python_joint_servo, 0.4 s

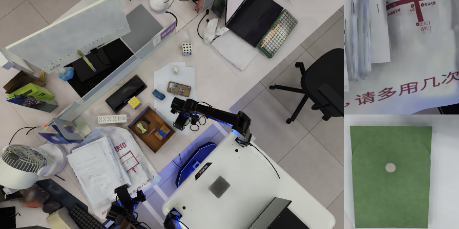R joints 19 113 90 -64 -7 -84, 354 -156 73, -3 13 -99, 97 24 0, 88. L joints 18 75 71 -68 13 40, 275 347 182, 33 -13 -94, -41 -91 -2, 87. Camera 307 0 1279, 9 -10 -99, -73 -69 0
right.servo_j([0.333, 1.968, 1.563, -1.113, -0.114, -1.474])
right.gripper.move(0.088)
left.servo_j([0.312, 1.313, 1.236, -1.180, 0.231, 0.700])
left.gripper.move(0.087)

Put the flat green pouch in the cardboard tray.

left.servo_j([0.349, 1.325, 1.230, -1.197, 0.257, 0.752])
left.gripper.move(0.088)
